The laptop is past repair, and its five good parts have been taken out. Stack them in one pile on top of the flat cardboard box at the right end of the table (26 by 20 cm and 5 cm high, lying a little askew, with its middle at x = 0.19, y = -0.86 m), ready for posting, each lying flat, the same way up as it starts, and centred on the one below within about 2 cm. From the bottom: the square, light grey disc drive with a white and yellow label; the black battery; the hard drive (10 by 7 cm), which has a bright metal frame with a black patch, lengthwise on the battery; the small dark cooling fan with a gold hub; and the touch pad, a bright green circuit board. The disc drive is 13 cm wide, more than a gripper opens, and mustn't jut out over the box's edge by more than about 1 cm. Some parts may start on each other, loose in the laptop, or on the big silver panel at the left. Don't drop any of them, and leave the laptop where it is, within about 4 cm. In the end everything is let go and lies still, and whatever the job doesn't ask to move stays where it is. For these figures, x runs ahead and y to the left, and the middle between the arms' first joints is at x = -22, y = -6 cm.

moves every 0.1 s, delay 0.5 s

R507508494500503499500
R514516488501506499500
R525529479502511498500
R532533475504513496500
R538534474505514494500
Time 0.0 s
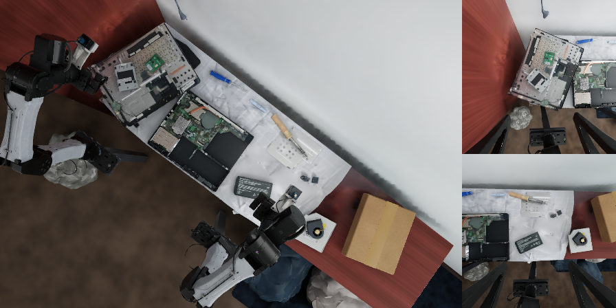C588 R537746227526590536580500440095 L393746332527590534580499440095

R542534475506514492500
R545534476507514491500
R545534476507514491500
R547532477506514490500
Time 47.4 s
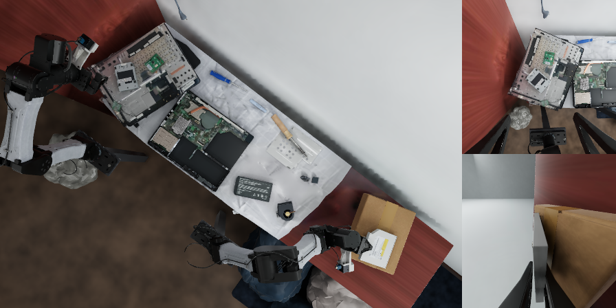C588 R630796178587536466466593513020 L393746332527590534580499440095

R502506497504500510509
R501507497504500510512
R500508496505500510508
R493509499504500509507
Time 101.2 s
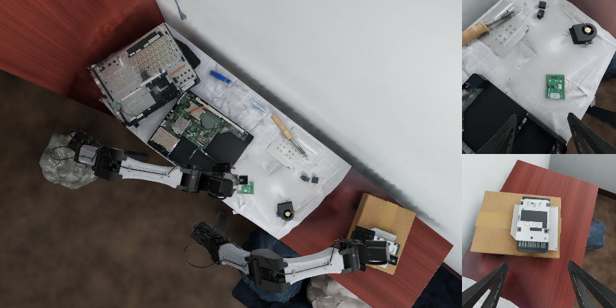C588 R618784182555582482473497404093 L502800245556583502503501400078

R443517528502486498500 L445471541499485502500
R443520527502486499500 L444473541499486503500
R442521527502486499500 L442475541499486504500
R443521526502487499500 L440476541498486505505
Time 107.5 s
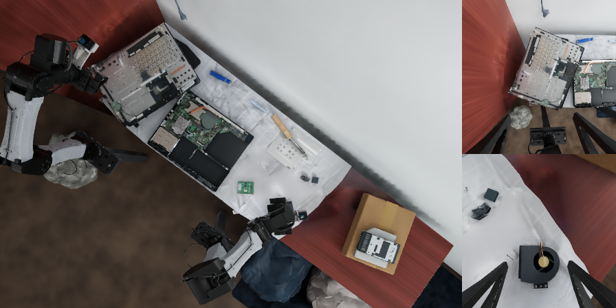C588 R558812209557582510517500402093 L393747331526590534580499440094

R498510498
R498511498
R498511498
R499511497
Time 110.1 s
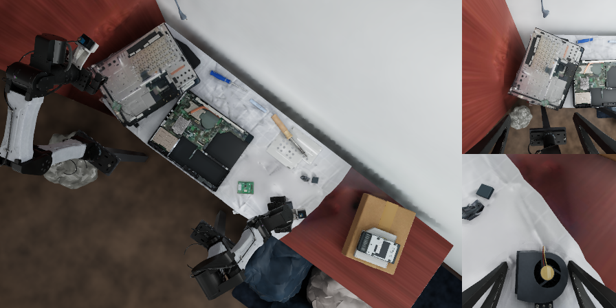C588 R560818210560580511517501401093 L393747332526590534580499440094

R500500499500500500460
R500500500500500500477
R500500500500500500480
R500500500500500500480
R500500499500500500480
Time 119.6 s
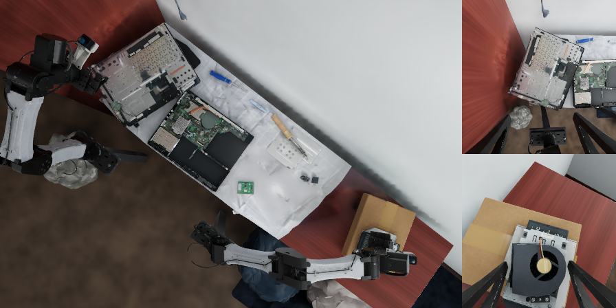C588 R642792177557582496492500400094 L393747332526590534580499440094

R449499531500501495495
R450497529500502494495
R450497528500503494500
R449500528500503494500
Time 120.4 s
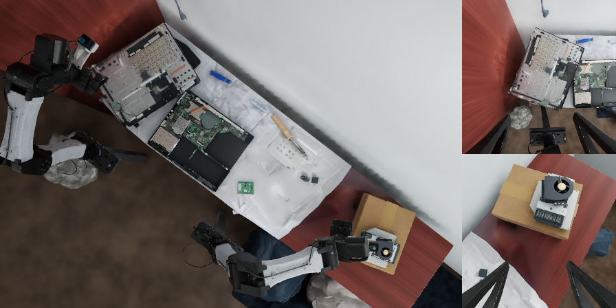C588 R602782192555583497496499400090 L393747332526590534580499440094

R446512525501505496494
R446512523500506496494
R445513522500507497500
R443514520499508498500
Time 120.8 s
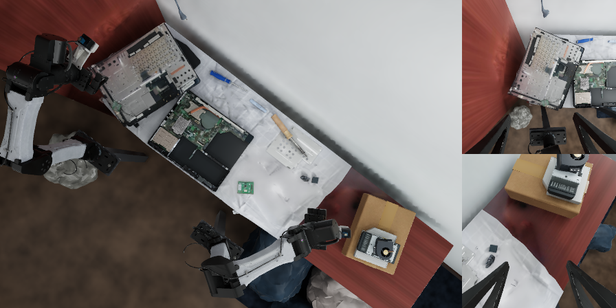C588 R582785202556583498498499400090 L393747332526590534580499440094

R441516518499508499500
R440517516498509499500
R440517514498509499500
R441517512498510498500
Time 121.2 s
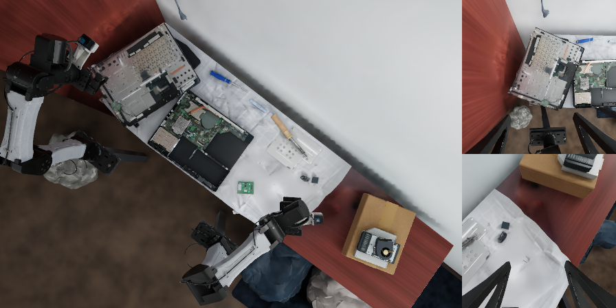C588 R562789212558582500500500400084 L393747332526590534580499440094

R442518511497510498494
R442520510495511498494
R453522508496511497500
R464520509498510496500
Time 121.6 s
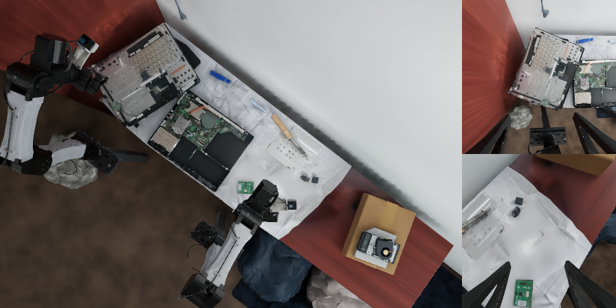C588 R541793224557582503502502400084 L393747332526590534580499440094

R486520502499510495500
R501519498499508495500
R507512497500505495500
R507507496499503495500
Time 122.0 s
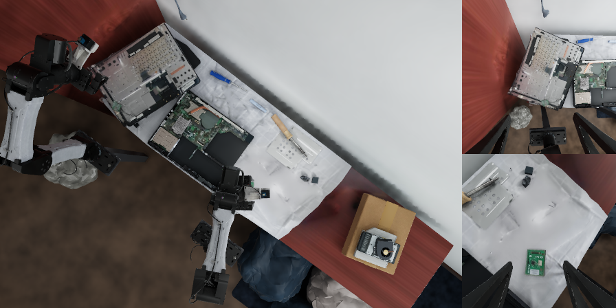C588 R520799232555584502503501400079 L393747332526590534580499440094

R507503496497502495500
R507502496497502495500
R507501495496501495500
R507501495496501495500
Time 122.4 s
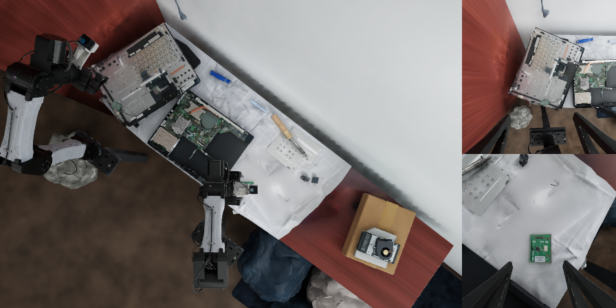C588 R512806234555584499496501400079 L393747332526590534580499440094

R507502494496501495500
R507502494495501495500
R507502494495501495500
R507502493495501495500
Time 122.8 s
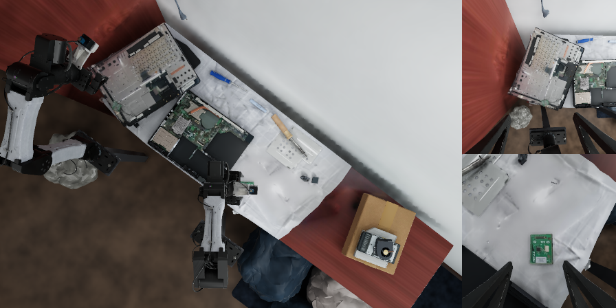C588 R512807235555584500495503400079 L393747332526590534580499440094

R507502493495501495500
R506502493495501495500
R506502493495501495500
R506502493495501495500
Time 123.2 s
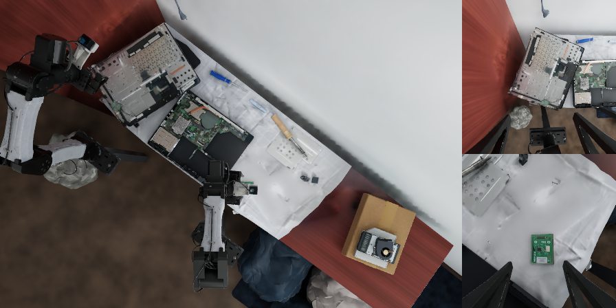C588 R512807235555584500495504400079 L393747332526590534580499440094

R506502493495501495500
R506502493495501495500
R505501494495501496500
R505501494496500497500
R504501494496500497500
R504501494496500497500
R504501494496500497500
R504501494496500497500
R504501494496500497500
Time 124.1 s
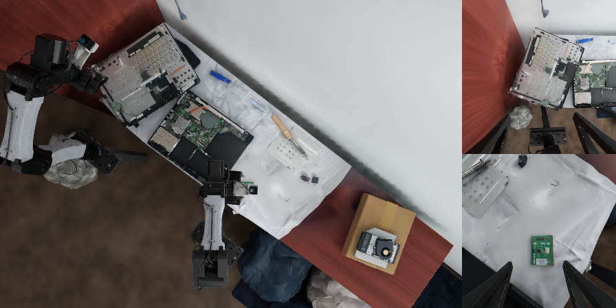C588 R513807235556583499494503400079 L393747332526590534580499440094

R503501494496500497500
R502501495496500498500
R501501496
R500500497
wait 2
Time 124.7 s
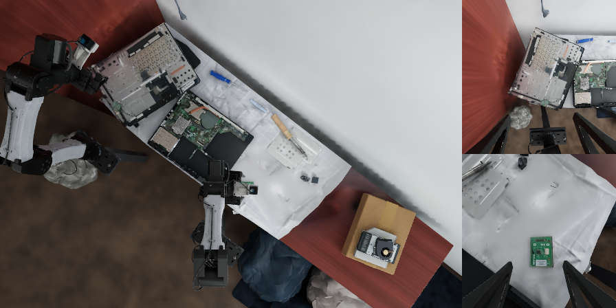C588 R514807234557582499494502400079 L393747332526590534580499440094

R502502498
R503505498
R504507497
R505508499
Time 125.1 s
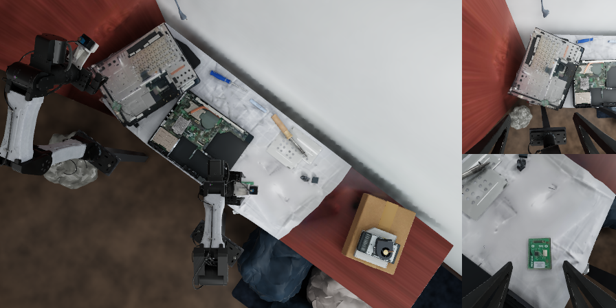C588 R514807234558581497494500400079 L393747332526590534580499440094

R505508501
R505507503
R504508503
R504509504
R504509504
R504509504
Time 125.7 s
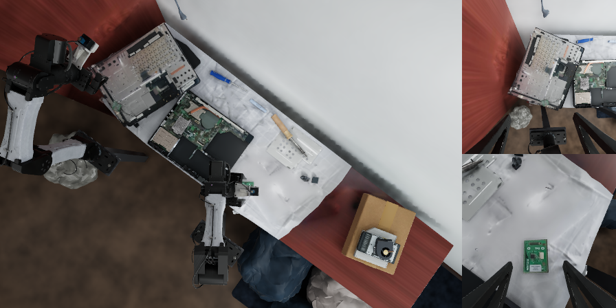C588 R515809232558581495493498400079 L393747332526590534580499440094

R503508504
R503508504
R502509505
R502509505
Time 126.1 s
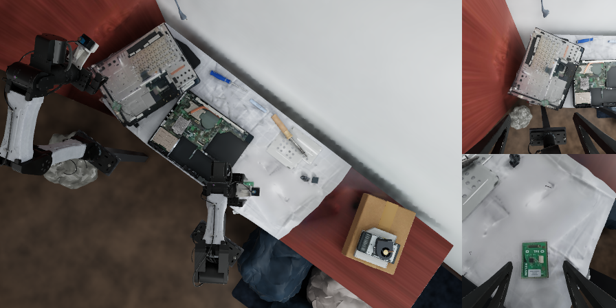C588 R516812231558581495493498400079 L393747332526590534580499440094

R501509505
R501509504
R501509504
R501509504
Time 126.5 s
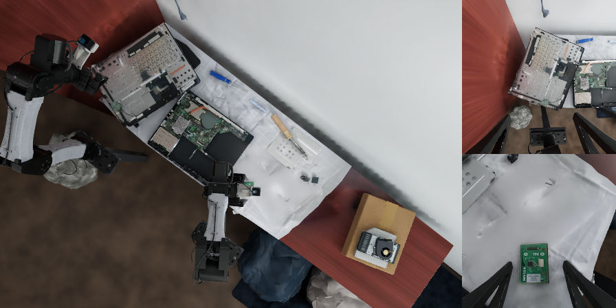C588 R517814231558581495494498400079 L393747332526590534580499440094

R501509505
R501510505
R499511503
R498511501
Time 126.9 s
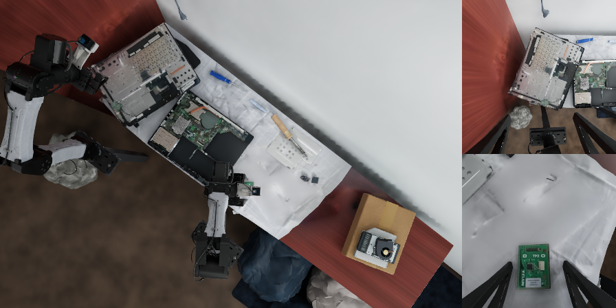C588 R517817231558581495494498400079 L393747332526590534580499440094

R500500500500500500500
R500500500500500500500
hold
hold
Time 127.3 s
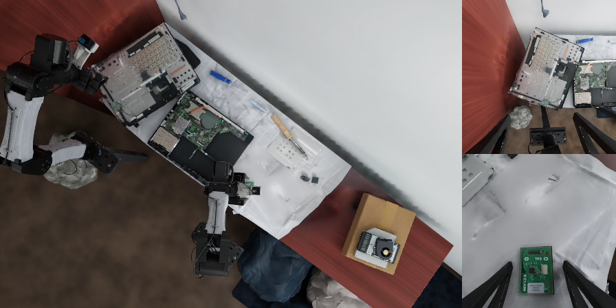C588 R518818232561579496494500400079 L393747332526590534580499440094

R499500500500500500460
R499500500500500500460
R499501500500500501475
R500501499500500501486
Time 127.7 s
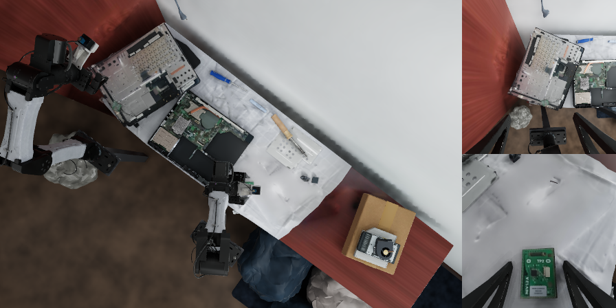C588 R519818233562578497494501400079 L393747332526590534580499440094

R499500500500500501486
R499500500500500501486
hold
hold
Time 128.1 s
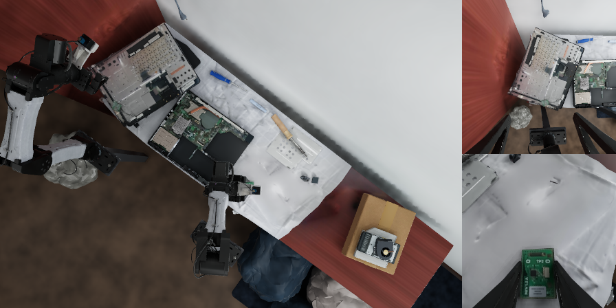C588 R519818233562578497493501400050 L393747332526590534580499440094

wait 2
R499487500
R499474500
R502452500
R505436501
R522439491
R537449478497499501490
R551466468494498501490
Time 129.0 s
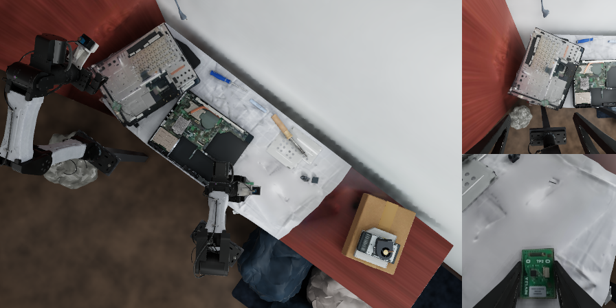C588 R519817232562578496494500400050 L393747332526590534580499440094

R555474470495495501490
R557478477497493501490
R559479483500491501490
R562478489502489500490
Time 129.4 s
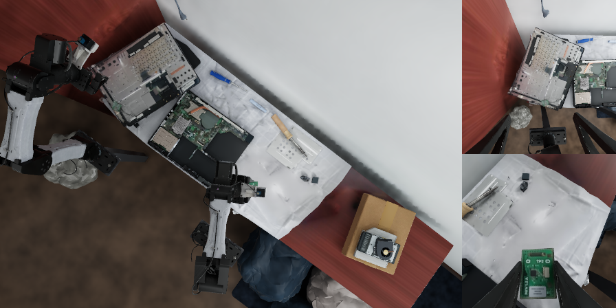C588 R524799232563578498491505401050 L393747332526590534580499440094

R566473493504489498490
R569470496505488497490
R571471496505489496490
R572473494504489496490
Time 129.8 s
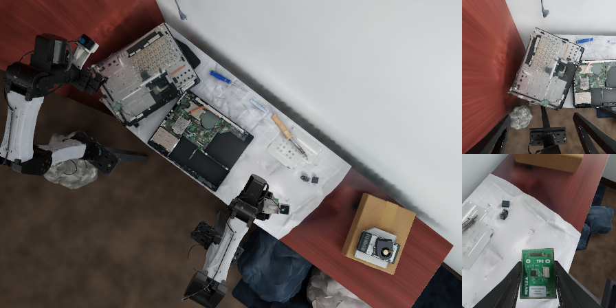C588 R542792217560579488484497401050 L393747332526590534580499440094

R572473493504489495490
R574472492504490495490
R575472491504491494490
R576474489504491494490
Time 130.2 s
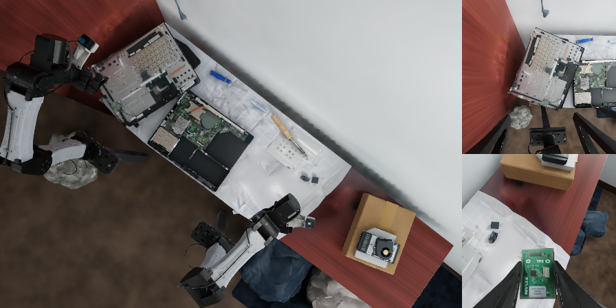C588 R561787207557581487484496401050 L393747332526590534580499440094

R575476487504492494490
R574480485504492494490
R573483484503493495490
R571487484503493496490
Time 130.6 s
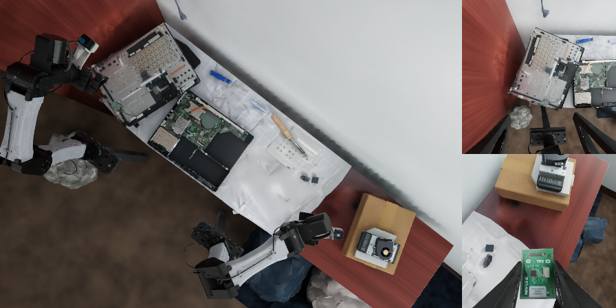C588 R581782198556582488486496401050 L393747332526590534580499440094

R571490483503493496490
R570493482502494497490
R569494481502494497490
R560499486502495498490
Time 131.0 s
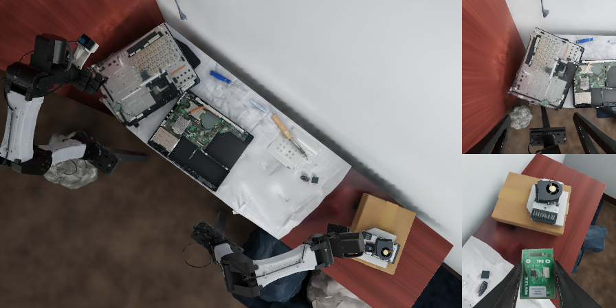C588 R604778190558581490487497401050 L393747332526590534580499440094

R549506491502495499490
R532512499502495500490
R522515505502495500490
R511511507502495500490
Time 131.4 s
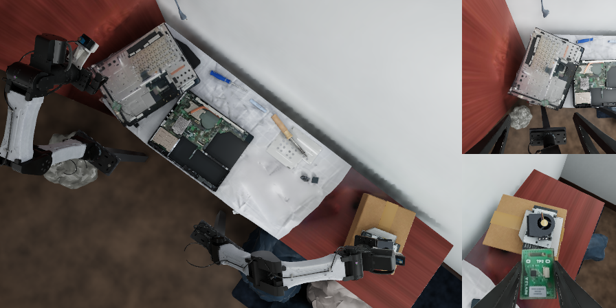C588 R626776180559580491488498401050 L393747332526590534580499440094

R509502507503496498490
R509496507503497496490
R510493506503497495490
R511494506502497495490
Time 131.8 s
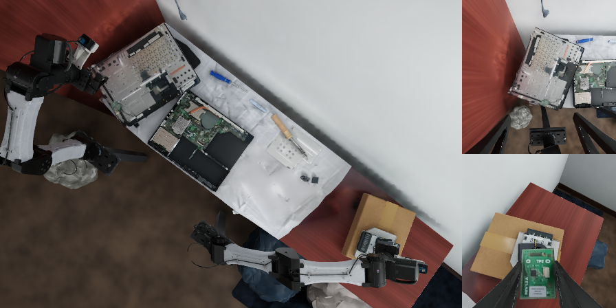C588 R642778175560580491489497401050 L393747332526590534580499440094

R511494506502497495490
R511494506502497495490
R511495506502497495490
R511497506503497495490
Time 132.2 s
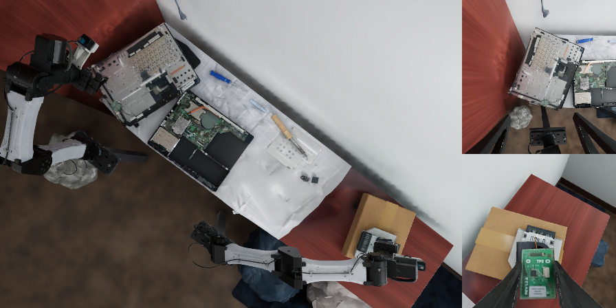C588 R641782175557582492490497401050 L393747332526590534580499440094

R511497506503498495490
R511497506503498495490
R511497505502498495490
R511497506502497495490
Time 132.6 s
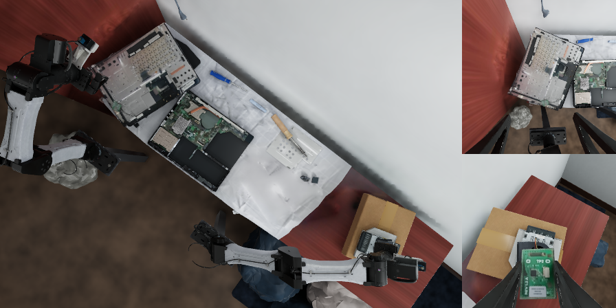C588 R641781175557582492490497401050 L393747332526590534580499440094

R511497506502497495490
R511497506503498495490
R511497506503498495490
R511497506503498495490
R511497506502497495490
R511497506502497495490
R511497505502498495490
R510497504502498496490
R510498504502498496490
R510497504502498496490
R508497504502498496490
R508497504501498496490
R508497503501499496490
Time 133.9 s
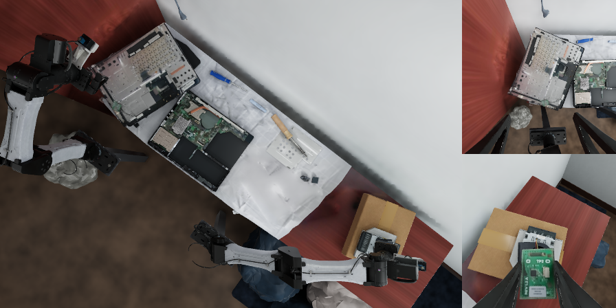C588 R642781175558581493491498400050 L393747332526590534580499440094

R508494503501499495490
R509493504501498495490
R509492504502498495490
R509488504502498494490
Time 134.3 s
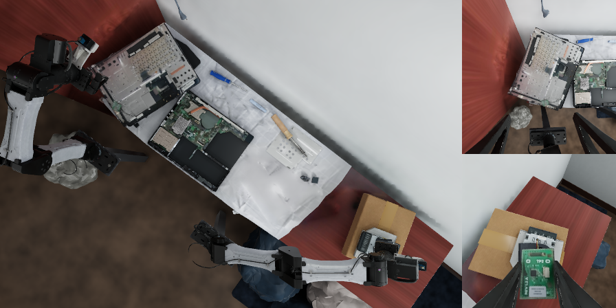C588 R642781176558581493491498400050 L393747332526590534580499440094

R509488504502498494490
R509489503501499494490
R509489503501499494490
R509494504501499494490
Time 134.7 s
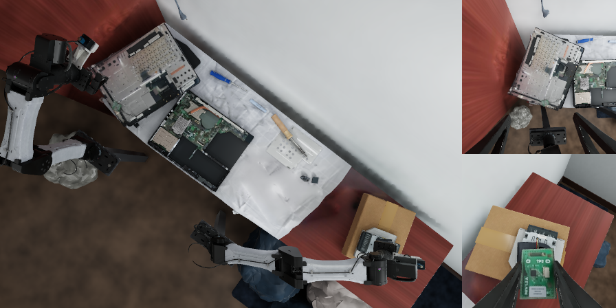C588 R642783176556582493491498400050 L393747332526590534580499440094

R509498505502498494490
R508496505502498494490
R510484505502498492490
R509485505501499492490
R508488505501499493490
R507488505501499493490
R506490505502498494490
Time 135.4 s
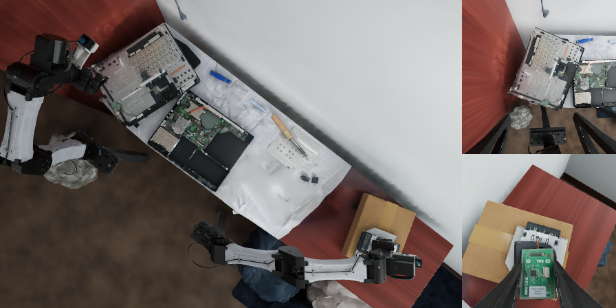C588 R642788176555584493491498400050 L393747332526590534580499440094

R506493505502498495490
R505494505501498495490
R505494505501498496528
R504494505501498496528
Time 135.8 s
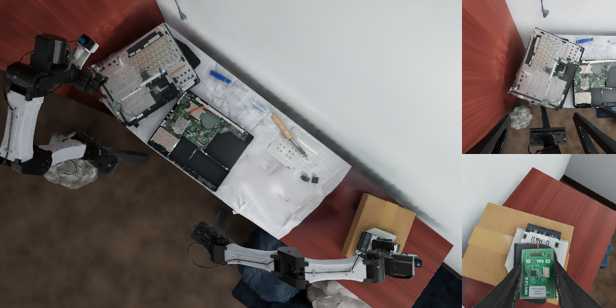C588 R642788176556582493491498400050 L393747332526590534580499440094

R503493505501498497521
R504493506501498497500
R506487506502498495500
R506487506502498495500
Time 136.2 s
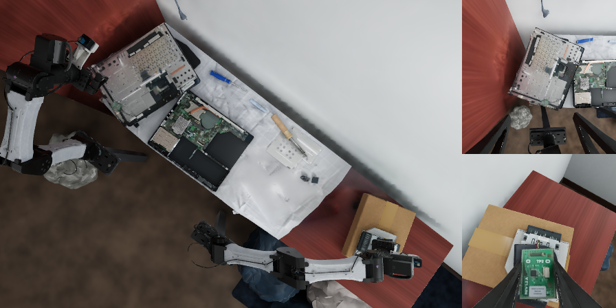C588 R643788176558581494491498400053 L393747332526590534580499440094

R506487506502498495500
R506487505501498495500
R506487505501499495500
R506487505501499495500
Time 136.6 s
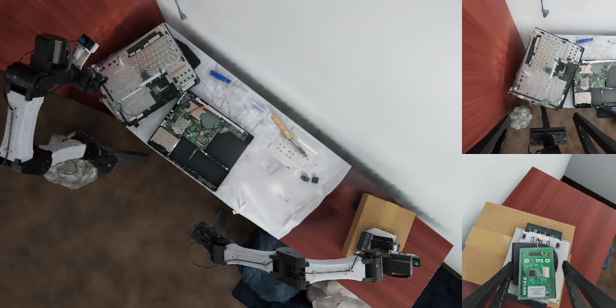C588 R642790176557582493491498400077 L393747332526590534580499440094

R506487504501499495500
R506487504501499495500
R506487504501499495500
R506487504501499495500
R506487504501499495500
R506487504501499495500
R505488503501499496500
R504489502501499496500
R502490501501499497500
R502491501
R501491501
R500491501
R500491501
R500491501
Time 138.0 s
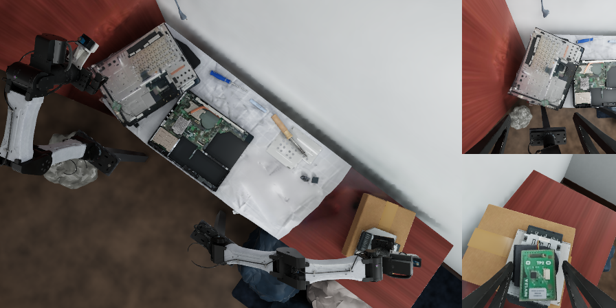C588 R643789176559581494492499400077 L393747332526590534580499440094

R500491501
R500491501
R500491501
R500492501
R500493500
R500497500
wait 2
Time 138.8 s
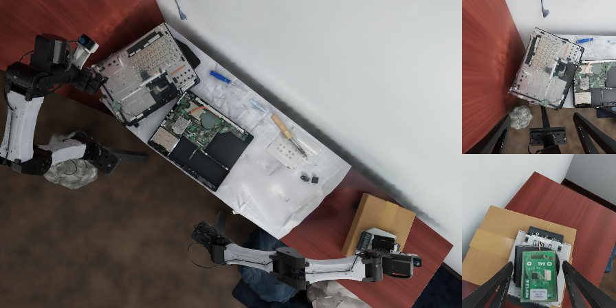C588 R644789176559580495492500400077 L393747332526590534580499440094

hold
R496494500
R493485500
R480476504499499501500
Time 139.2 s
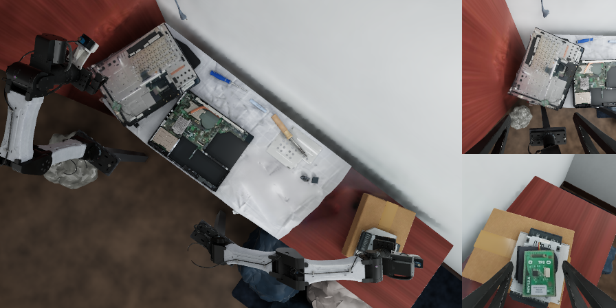C588 R644787176561579495492500400077 L393747332526590534580499440094

R467470506499498502500
R450474511499496503500
R442480516500493503500
R440488521500492503500
R444491523500491502500
R446492523500491502500
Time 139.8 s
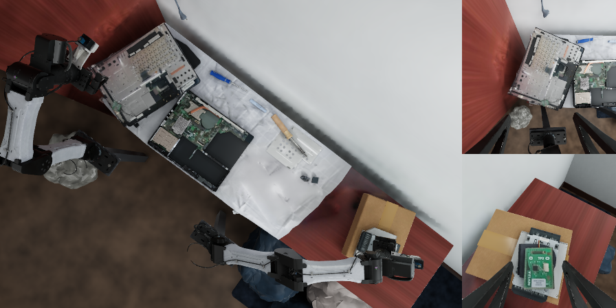C588 R641783176561579495492500400077 L393747332526590534580499440094

R445493522500491502500
R445492521500491502500
R444493520499491503500
R448495519499492503500
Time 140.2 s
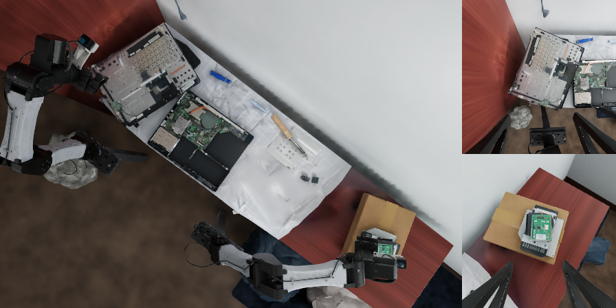C588 R621775180558582498497500400077 L393747332526590534580499440094

R451499517499492505500
R461504513499494506500
R469507509499496507500
R481510506499497507500
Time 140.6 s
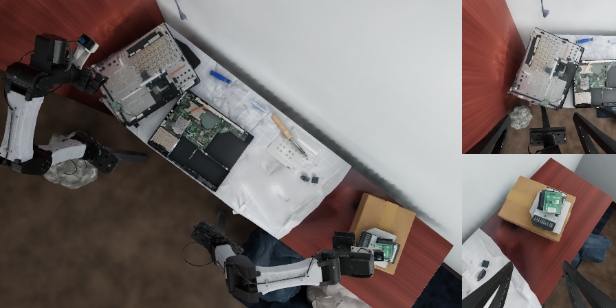C588 R602771186557582503505500400077 L393747332526590534580499440094

R488512503499498507500
R493512502499499506500
R494511502499499505500
R495511502499499505500
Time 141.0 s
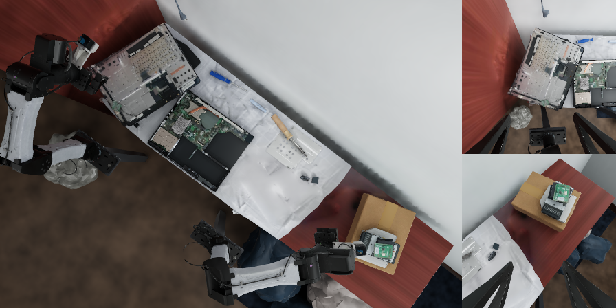C588 R588766191558581507512500401077 L393747332526590534580499440094

R495510502499499505500
R496509502499499505500
R496509502499499505500
R496509502499499505500
